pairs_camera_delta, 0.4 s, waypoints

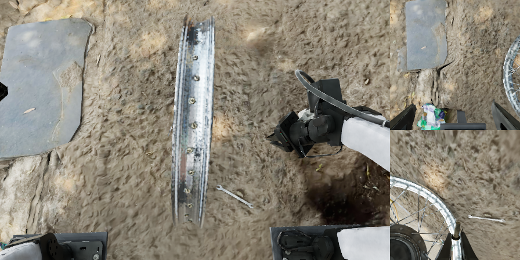R 208 25 734, -43 17 89, 60 78 14, 9. L -366 -63 450, -1 -15 99, 100 -2 1, 92. Camera 870, 1 -33 -94

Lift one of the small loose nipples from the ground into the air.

R: position x=-47 y=+2 z=-83 rotation rx=+10.4 ry=-14.4 rz=-3.0 grip=-9 | L: position x=+10 y=+2 z=+0 rotation rx=+0.4 ry=+2.9 rz=-0.4
